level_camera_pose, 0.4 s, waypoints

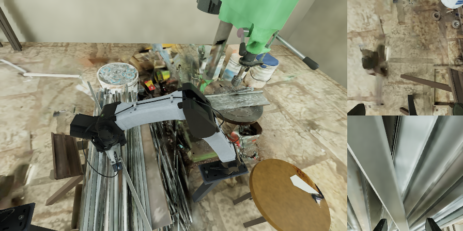R -174 588 337, -18 92 34, -90 -1 -45, 39. L -586 336 310, -12 89 43, 96 -1 28, 92. Camera 569, 10 75 65, 99 -14 0
R456647334482592534410499455039 L354584327488589543596499528092

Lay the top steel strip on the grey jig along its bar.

R458649334483592534410500455040 L354584327488589544596499528092
